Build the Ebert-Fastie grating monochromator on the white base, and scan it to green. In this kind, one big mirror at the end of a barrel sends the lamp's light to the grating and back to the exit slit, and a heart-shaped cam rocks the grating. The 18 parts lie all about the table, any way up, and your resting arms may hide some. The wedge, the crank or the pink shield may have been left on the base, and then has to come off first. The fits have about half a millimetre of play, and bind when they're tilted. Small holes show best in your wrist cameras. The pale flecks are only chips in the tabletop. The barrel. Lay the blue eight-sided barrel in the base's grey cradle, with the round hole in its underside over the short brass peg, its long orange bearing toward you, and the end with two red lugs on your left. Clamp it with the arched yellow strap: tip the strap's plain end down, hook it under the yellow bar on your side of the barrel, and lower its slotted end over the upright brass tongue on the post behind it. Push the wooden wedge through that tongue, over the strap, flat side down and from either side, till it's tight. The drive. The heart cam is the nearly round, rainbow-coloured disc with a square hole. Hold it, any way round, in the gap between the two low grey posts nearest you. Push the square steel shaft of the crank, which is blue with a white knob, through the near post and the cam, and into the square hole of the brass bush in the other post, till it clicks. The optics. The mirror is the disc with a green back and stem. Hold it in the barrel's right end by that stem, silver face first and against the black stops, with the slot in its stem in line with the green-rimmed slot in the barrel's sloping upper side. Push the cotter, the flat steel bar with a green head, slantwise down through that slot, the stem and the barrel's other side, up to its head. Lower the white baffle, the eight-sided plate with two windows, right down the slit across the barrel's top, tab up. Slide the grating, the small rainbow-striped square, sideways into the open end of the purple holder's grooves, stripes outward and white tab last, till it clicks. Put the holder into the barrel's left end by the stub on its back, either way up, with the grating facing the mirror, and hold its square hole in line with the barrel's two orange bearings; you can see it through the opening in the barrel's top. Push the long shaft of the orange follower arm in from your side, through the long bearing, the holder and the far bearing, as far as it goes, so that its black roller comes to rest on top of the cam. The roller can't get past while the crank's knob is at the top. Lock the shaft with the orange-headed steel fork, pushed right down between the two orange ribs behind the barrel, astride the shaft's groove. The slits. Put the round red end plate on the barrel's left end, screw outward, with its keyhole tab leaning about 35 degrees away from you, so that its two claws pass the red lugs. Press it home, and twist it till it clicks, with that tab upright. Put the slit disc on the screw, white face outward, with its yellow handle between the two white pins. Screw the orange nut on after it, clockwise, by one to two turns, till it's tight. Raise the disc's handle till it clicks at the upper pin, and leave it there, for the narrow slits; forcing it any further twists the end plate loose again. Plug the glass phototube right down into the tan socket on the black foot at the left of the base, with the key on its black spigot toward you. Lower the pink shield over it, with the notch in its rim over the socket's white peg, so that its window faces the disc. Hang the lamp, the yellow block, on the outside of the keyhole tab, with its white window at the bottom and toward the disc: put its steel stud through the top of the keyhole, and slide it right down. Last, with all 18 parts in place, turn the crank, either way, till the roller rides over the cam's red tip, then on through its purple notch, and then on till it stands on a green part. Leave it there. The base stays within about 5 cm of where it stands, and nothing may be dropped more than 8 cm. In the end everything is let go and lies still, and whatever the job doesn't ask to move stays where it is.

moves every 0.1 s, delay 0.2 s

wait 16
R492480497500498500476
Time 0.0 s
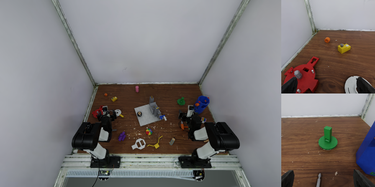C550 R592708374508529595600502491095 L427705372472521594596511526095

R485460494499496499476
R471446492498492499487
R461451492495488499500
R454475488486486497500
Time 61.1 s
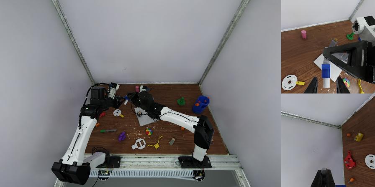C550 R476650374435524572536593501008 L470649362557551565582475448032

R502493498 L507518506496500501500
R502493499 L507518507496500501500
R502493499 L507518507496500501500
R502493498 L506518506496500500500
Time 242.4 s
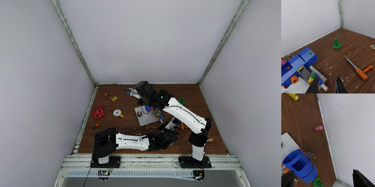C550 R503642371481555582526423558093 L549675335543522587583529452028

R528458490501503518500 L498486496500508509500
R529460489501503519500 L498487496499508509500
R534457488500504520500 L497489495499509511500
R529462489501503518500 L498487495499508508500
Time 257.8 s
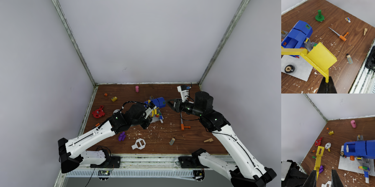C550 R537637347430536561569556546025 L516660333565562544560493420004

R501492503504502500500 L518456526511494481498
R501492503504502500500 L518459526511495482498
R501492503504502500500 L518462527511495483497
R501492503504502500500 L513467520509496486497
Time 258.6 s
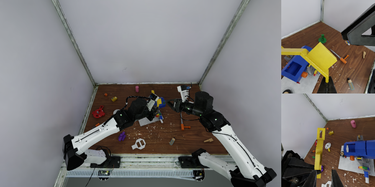C550 R537637347430536561569556546025 L525650344573542554563490423004

R500492502503501500500 L507491511504497493498
R501493502503501500500 L506490510504497493497
R501493502503501500500 L506489510504497493498
R501493502503501500500 L505489510504497493498
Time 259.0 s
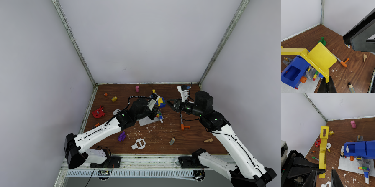C550 R537637347430536562569556546025 L527651346574539555563490423004

R501493502503501500500 L503487509504497493498
R501493503503501500500 L501486507504497494498
R501493502503501500500 L500485506504497494498
R500493502503501500500 L500485506503498494498
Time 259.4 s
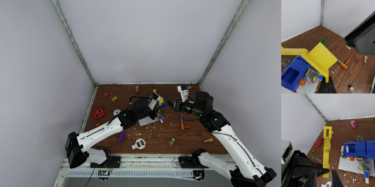C550 R537637347430536562569556546025 L529653348574538555563490423004

R501493502503501500500 L500486505503498495498
R501493502503501500500 L500486505503498495498
R500493502503501500500 L500486504503498495498
R500493502503501500500 L501486504503498495498
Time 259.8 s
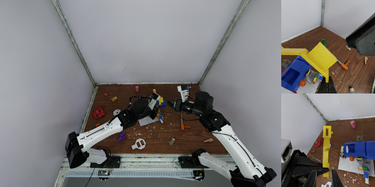C550 R537637347430536562569556546025 L529652348574537556563490423004

R500493502 L501486504503498495498
R500493501 L501486504503498495498
R500493501 L501486504503498495498
R500494501 L501486504503498495498
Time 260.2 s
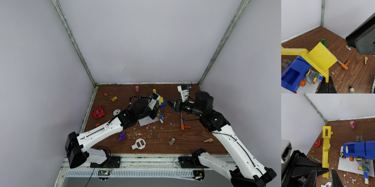C550 R538637348430535562569556546025 L529652348574537556563490423004

R500494501 L500488504503498495498
R500494500 L500490503502498496498
R500494500 L499493502
R500494500 L499496501
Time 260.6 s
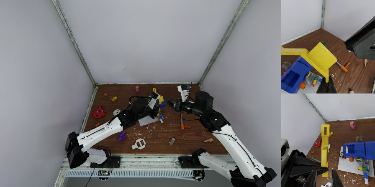C550 R538637348430535563569556546025 L529650349575534557563489423004

R500494500 L499497500
R500494500 L499498500
R500494500 L499498500
R500494500 L499498500
R499495500 L499498500
R499495500 L499498500
R500496500 L499498500
R500496500 L499498499
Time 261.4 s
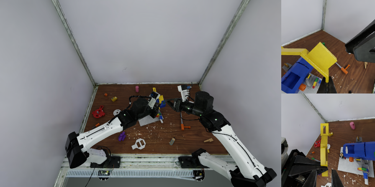C550 R538636348431535563569555546025 L529649349575533558564489424004

R500497500 L499498499
R500497500
R500497500
R500497500 L499498499
R500497500
R500497500
R500497500
R500497500
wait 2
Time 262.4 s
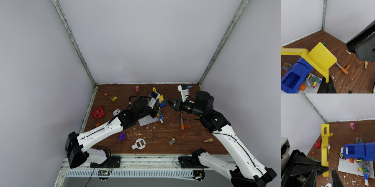C550 R538636348431534563569555546025 L529649349574533558564488424003

hold
hold
hold
hold
hold
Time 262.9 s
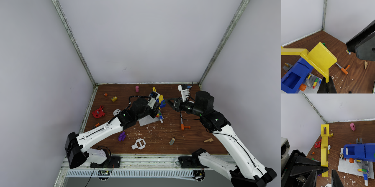C550 R538635348431534563569555547025 L529649349575532558564488424003

hold
R496502503501500499500
R491504505501501497500
R488506508502501496500
R487508511502502495500
R491508512501503496500
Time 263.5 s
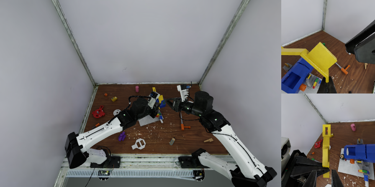C550 R536635348430534563570553548025 L529649349575532558564488424003

R493506512501502498500
R495504511
R495503510
R495504508
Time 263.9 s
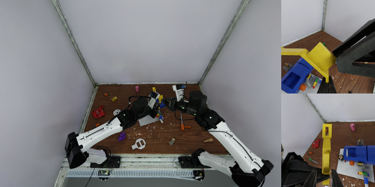C550 R532637350432536564572550548025 L529649349575532558564488424003

R494505508
R494505508
R494506508
R496505506
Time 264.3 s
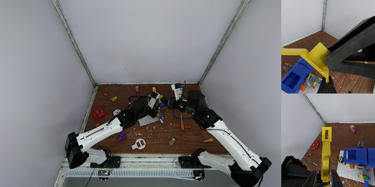C550 R531638352432535565572550548025 L529649349575532558564488424003

R498504504
R499503503
R499503502
R499504502
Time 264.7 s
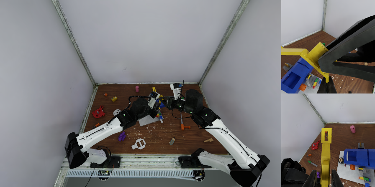C550 R530638353432535565572550549025 L529649349575532558564488424003

R499504502
R500504502
R500504502
R500504502
R499504502
R499504502
R500504502
R500504502
R500504502
R500504502
R500504502
R500504502
R500503501
R500502501
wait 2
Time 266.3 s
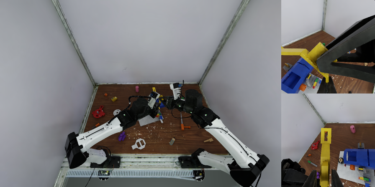C550 R529639354432535565572550548025 L529649349575532558564488424003

hold
R500501500499501500475
R500501500500501500475
R500501500500501500492
R501501500500501500493
R500501500500501500493
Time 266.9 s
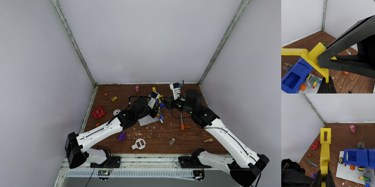C550 R529639354432535565572550548009 L529649349575532558564488424003

R500501500500501500493
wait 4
L500501500500500500514
L500500500500500500509
L500501500500500500506
hold
R500502499
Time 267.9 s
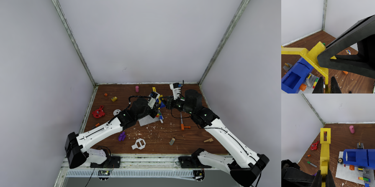C550 R529639354433535566573549547008 L529649349574532558564488424013

R500502499
R500502499
hold
hold
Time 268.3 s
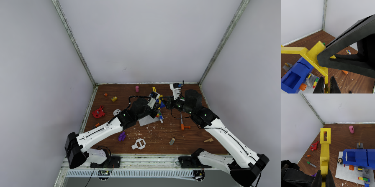C550 R529639354434535566573549547008 L529649349574532558564488424012

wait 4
R501501514502504496493 L493496495
R502502529504508492493 L486493489
R502501530504508492493 L486493489
R501505536506510491493 L486493487
